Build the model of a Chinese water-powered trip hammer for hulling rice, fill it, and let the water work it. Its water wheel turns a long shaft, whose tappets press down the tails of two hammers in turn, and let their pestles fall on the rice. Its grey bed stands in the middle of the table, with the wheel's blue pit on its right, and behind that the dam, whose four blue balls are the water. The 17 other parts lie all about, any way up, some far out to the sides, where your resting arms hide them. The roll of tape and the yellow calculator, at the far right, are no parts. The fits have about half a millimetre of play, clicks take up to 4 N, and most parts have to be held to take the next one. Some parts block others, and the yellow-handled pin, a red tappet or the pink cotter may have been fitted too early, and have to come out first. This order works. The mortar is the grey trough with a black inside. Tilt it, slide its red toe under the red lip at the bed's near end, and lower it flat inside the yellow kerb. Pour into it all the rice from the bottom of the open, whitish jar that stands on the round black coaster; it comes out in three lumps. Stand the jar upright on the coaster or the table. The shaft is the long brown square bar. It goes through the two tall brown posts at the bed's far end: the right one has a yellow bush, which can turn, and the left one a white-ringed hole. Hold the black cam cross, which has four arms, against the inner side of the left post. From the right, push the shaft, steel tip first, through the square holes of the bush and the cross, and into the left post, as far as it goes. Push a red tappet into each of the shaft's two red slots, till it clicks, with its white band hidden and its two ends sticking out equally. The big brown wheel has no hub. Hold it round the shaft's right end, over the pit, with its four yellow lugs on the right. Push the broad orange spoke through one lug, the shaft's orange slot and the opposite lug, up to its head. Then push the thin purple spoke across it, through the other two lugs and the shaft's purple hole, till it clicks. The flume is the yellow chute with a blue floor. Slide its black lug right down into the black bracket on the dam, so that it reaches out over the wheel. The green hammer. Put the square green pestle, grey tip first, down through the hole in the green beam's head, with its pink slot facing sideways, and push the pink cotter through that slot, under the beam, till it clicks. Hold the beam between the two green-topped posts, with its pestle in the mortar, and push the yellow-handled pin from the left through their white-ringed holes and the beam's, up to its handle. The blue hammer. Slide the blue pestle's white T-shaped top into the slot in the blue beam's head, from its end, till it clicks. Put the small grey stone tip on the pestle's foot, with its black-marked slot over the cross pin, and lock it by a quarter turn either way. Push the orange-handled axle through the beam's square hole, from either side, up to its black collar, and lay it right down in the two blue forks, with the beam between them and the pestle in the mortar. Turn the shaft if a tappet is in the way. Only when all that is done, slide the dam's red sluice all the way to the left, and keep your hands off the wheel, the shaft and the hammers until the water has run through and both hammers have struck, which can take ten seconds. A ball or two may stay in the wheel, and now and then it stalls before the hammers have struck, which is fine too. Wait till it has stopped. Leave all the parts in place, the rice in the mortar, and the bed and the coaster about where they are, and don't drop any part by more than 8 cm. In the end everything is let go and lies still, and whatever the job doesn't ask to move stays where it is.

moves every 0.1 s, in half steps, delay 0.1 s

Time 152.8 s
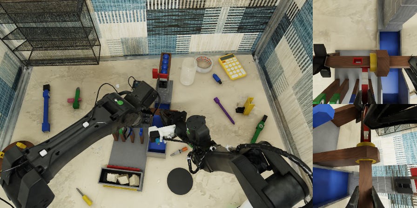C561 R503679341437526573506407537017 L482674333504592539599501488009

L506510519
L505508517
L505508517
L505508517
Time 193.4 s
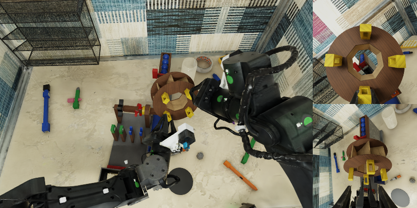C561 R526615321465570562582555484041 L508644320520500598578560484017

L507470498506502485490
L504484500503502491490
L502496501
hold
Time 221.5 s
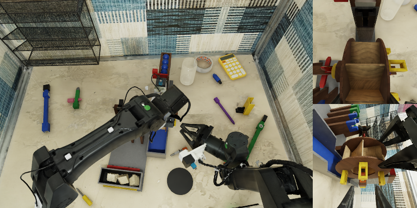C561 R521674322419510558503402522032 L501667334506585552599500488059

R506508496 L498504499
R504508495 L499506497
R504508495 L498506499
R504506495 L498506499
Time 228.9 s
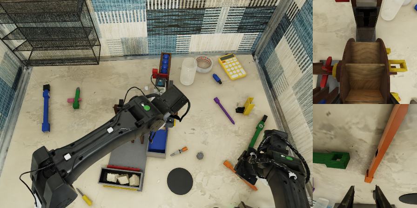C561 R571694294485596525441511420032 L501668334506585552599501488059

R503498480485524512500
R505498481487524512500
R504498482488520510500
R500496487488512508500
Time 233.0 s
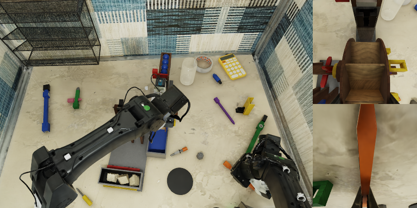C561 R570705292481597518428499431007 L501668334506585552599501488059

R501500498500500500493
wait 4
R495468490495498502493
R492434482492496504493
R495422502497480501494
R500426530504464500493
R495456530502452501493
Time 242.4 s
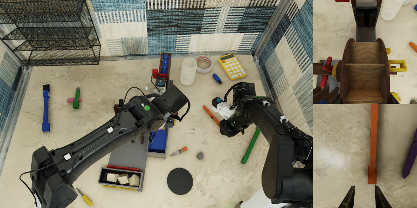C561 R566699329487598512585505552032 L501668334506585552599501488059

R508464531568496529500
R503464531556496521500
R502462535553494519500
R501460532549494516500
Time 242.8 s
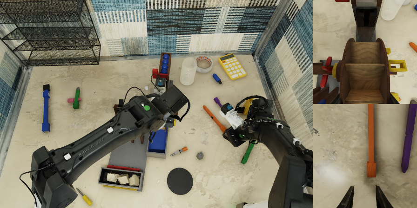C561 R568699327475591533586505551033 L501668334506585552599501488059

R505464521549496518500
R505462521542498513500
R505462521542496513500
R505460521545496512500
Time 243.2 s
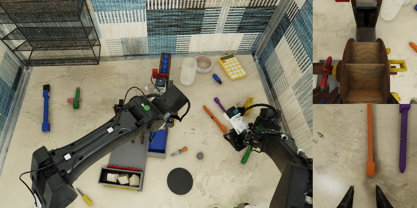C561 R569699326467583545585505552033 L501668334506585552599501488059

R506464517541496511500
R504462518534496506500
R501460526527496502500
R502462524523496500500
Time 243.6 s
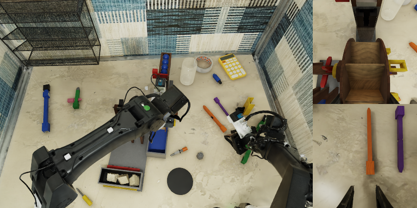C561 R570699326463576553585505552033 L501668334506585552599501488059

R503466520519498501500
R503470516517498500500
R503476514513500499500
R502486507507500498500
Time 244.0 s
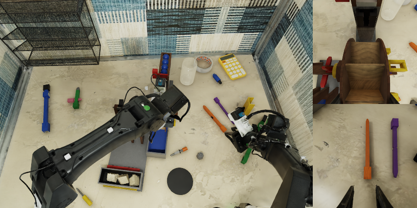C561 R570696328462572558584502554033 L501668334506585552599501488059

R501496503
hold
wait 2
R497512514503502499500
R496522528
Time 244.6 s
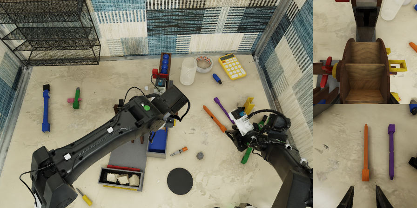C561 R570694329462571560584500554033 L501668334506585552599501488059

R495528537505502498500
R496532535
R497528525
R498526516497504497500
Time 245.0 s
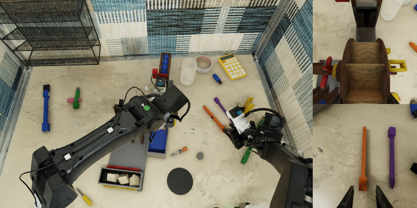C561 R569697333462569561584498555033 L501668334506585552599501488059

R497528508494504498500
R496530505492504499500
R497530503492502499500
R496532500492502499500
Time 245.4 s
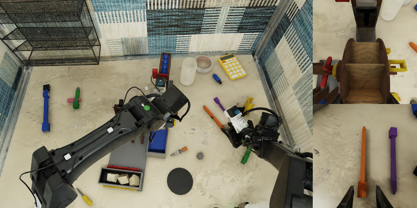C561 R568699334462569561584498555033 L501668334506585552599501488059

R496530500492502499500
R496524499494502500500
R498518499494504500500
R501516498494504500500
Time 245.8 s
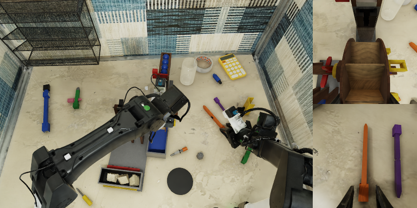C561 R567701334461570560583499555033 L501668334506585552599501488059

R501516498494504500500
R501516498494504498500
R501516498494504498500
R501514498494502498500
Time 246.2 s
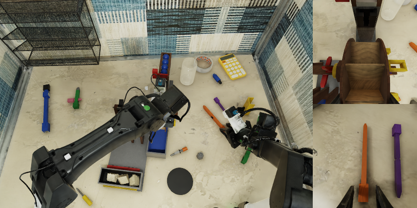C561 R567702334461570560584499555033 L501668334506585552599501488059

R501510498
R502504501
hold
R500500500500500500466
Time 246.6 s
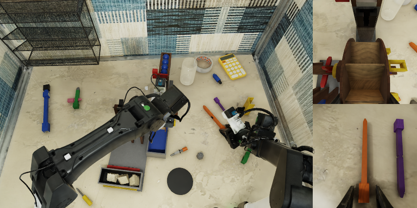C561 R567703334462571559584500554033 L501668334506585552599501488059

R500500500500500500466
R499498502500500500487
R499498502499500502488
R499500502500500500488
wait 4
R496474488492500504490
R491448473485500507490
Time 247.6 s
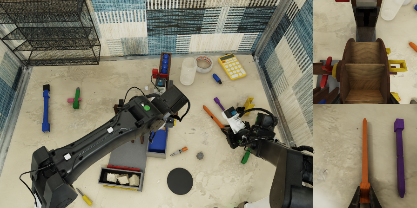C561 R567703334462572559584500554013 L501668334506585552599501488059

R480412456483508522490
R470384448486516531490
R457384433486520544490
R446396422481522553490
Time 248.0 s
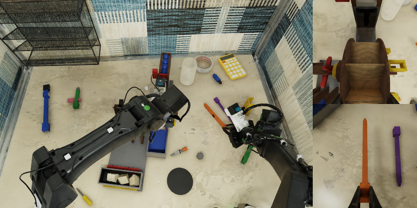C561 R565691330460572557586509550013 L501668334506585552599501488059

R443408413477524557490
R442410410474524559490
R442410410476524559490
R442408410476524559490
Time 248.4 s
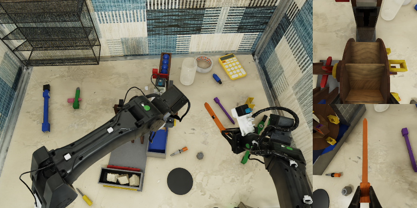C561 R558676318451566557587532538013 L501668334506585552599501488059

R445406413477524557490
R445402418478524558490
R445406424479526556490
R445412430480528559490
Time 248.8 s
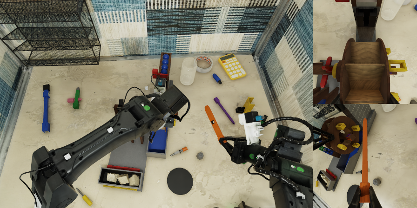C561 R551662307443558559580555523013 L501668334506585552599501488059

R442432444484526556490
R439448458486524555490
R434478471487522553490
R438502483488526551490
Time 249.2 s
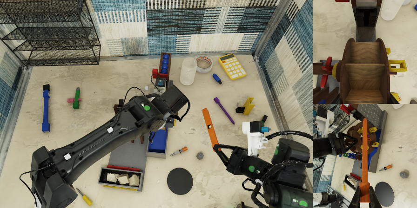C561 R541652297437547562566574511013 L501668334506585552599501488059

R441520497484528549490
R444516507486532548490
R452506521489540552490
R457498529491548552490
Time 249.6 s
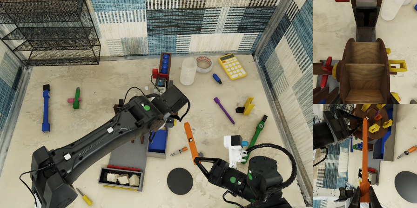C561 R527660290428541556549587499013 L501668334506585552599501488059

R470484542495554554490
R479472550499558555490
R485462552502558558490
R485460548502554558490
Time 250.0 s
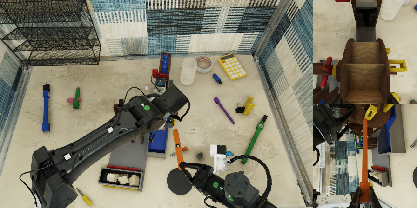C561 R518665289428534561532594485013 L501668334506585552599501488059

R477460538501546560490
R479456533501542560490
R489452530505534551490
R497456525506528541490
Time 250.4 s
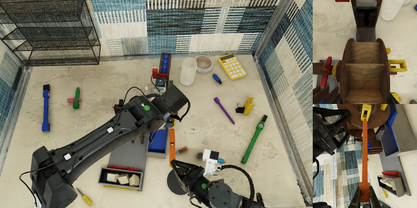C561 R511668291433526570513596476013 L501668334506585552599501488059

R502462522505520532490
R503478516505516521490
R500488511503510514490
R497494508504508512490
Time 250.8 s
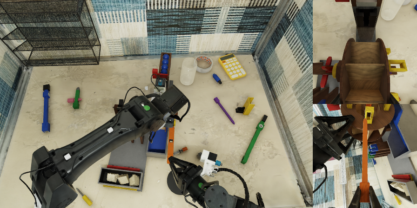C561 R510666293436520575501597475013 L501668334506585552599501488059

R500496506503506510490
R498498506503506510490
R500492504505506510490
R502488505505504508490
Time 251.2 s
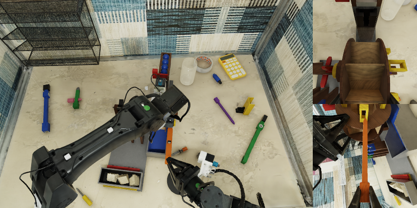C561 R508668293437521575500596473013 L501668334506585552599501488059

R506486507505504508490
R508482507505506508490
R507484505505504508490
R507484505505504508490
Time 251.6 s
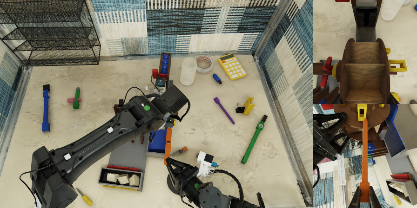C561 R508668293437520575500596473013 L501668334506585552599501488059

R507488505504504506490
R505492504
R503494503
R502496501
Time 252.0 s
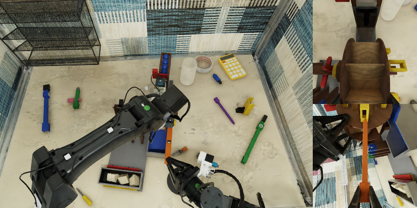C561 R508667293437518575497597474013 L501668334506585552599501488059

hold
hold
hold
hold
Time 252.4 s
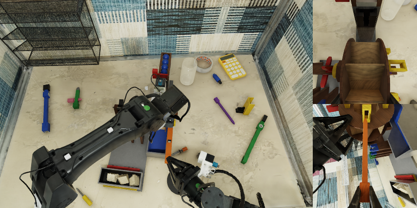C561 R508667293437517576496597475013 L501668334506585552599501488059

hold
hold
hold
hold
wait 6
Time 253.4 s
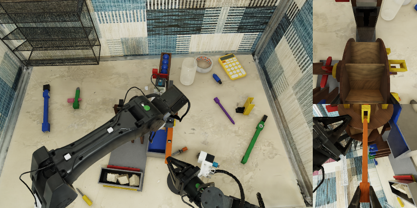C561 R508667293437518576497597475013 L501668334506585552599501488059

hold
R499502502502504501490
R499502504502508501490
R500500504502508501490
hold
R503494503
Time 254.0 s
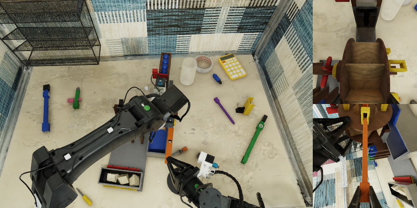C561 R508668294440518578498597475013 L501668334506585552599501488059

R501492503
R499492502
R500494500
R498496499
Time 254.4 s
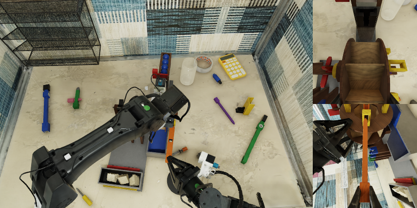C561 R509667294440517578497597476013 L501668334506585552599501488059

hold
hold
hold
hold
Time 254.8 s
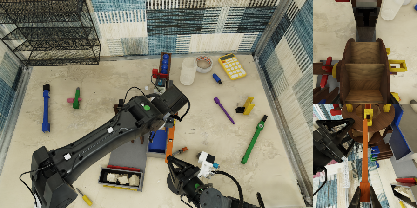C561 R509666294440516579496597476013 L501668334506585552599501488059

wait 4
R500506504
R502512507
R500512506
R499506504
R497496501
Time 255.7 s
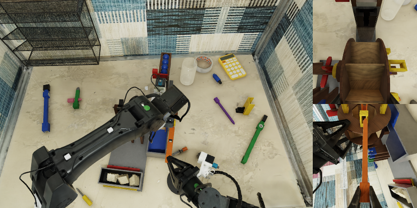C561 R509669294441518579497597476013 L501668334506585552599501488059

R497492501
R499496502
hold
hold
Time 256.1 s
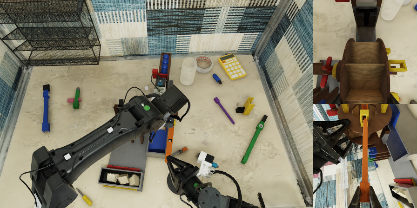C561 R508668295440517578496597476013 L501668334506585552599501488059

hold
hold
hold
hold
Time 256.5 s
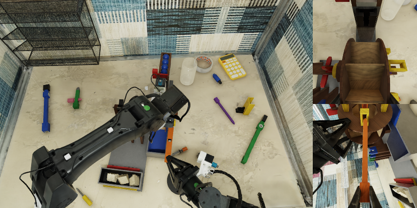C561 R508668295440517578496597476013 L501668334506585552599501488059

hold
R502498501
R503496503
R501498503
hold
R497500503
R495498507501496498490
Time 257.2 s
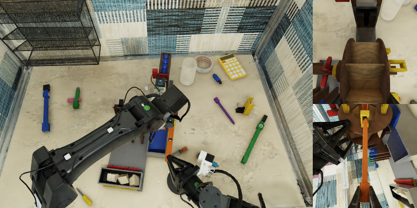C561 R509668295440517578496597476013 L501668334506585552599501488059

R495496513
R495494513
R493494514
R494492515
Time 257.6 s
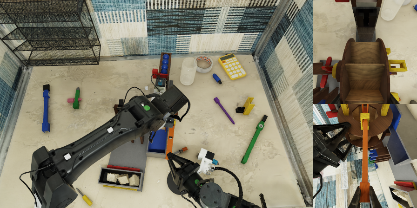C561 R509669297440517578496597476013 L501668334506585552599500488059

R493492512
R495492513
R495494513
R496494511
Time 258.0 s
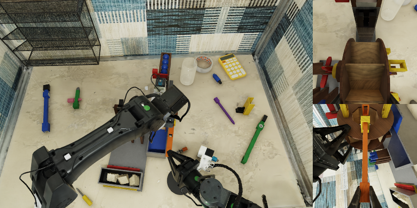C561 R509669300440517578496597476013 L501668334506585552599500488059

R495494513503498503490
R496494516
R495494513
R498494510
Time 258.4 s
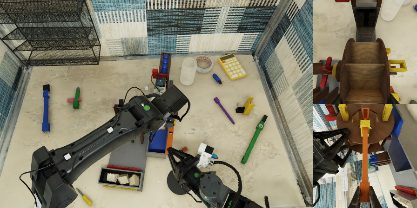C561 R509670302440517578496597476013 L501668334506585552599500488059

R499500508500500500490
R502504511
R500506511499502497490
R501504509
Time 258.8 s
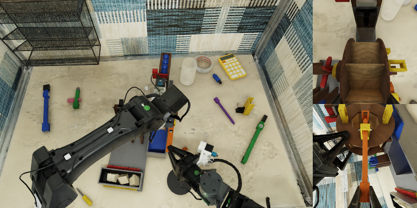C561 R510670304440517578496597476013 L501668334506585552599500488059

R500502504
R501502503
hold
hold
R501502503
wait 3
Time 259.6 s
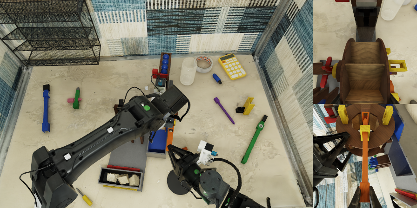C561 R510670304440517578497597476013 L501668334506585552599500488059

hold
hold
hold
R500502506500498500490
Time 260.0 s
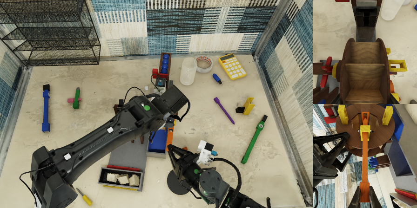C561 R510670304440518578497597476013 L501668334506585552599501488059

R498500512499496502490
R498500516
R496496516
R496494511
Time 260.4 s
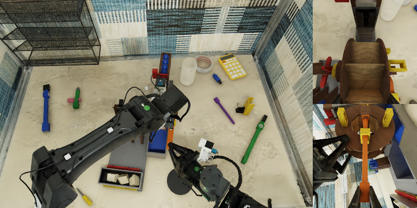C561 R510671307440518578497597475013 L501668334506585552599500488059

R496498511
R498498512
R497496514
R498498512
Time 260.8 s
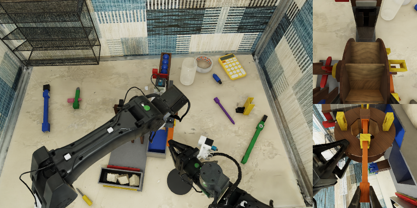C561 R510671309440519578497597474013 L501668334506585552599500488059

R497498514
R497498514
R498498516
R500500500500500500490
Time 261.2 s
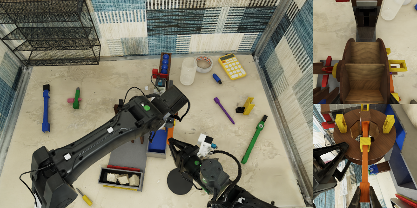C561 R511672311439519577497597474013 L501668334506585552599501488059

R500500500
R500506496
R503506499
R501506498
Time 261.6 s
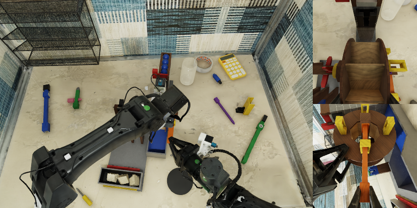C561 R511672311439519577497597474013 L501668334506585552599501488059

R501500503502500501490
R500496506508500503490
R499494508509500503490
R501498509509500503490
R502500507508500503490
R502500505508500503490
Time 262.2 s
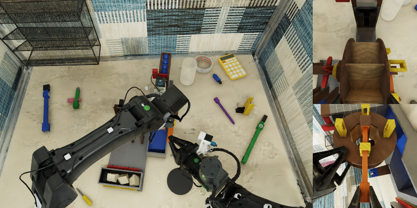C561 R511673313440518578497597476013 L501668334506585552599501488059

R500500500500500500490
hold
hold
hold
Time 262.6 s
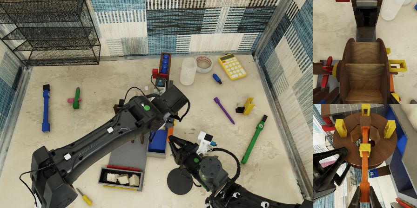C561 R511673313440518578497597476013 L501668334506585552599501488059

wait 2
R500500504501500503490
R499498508503498503490
R500498513
R500500500500500500490
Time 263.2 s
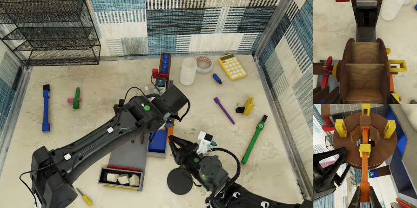C561 R511673313440517578497597476013 L501668334506585552599501488059

R500500500
hold
hold
hold
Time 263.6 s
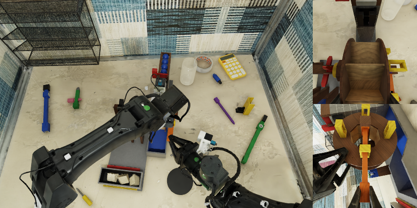C561 R511673314440517578497597476013 L501668334506585552599501488059

R504502506500504504490
R507502509501508509490
R507508509499506502490
R500500500500500500490
hold
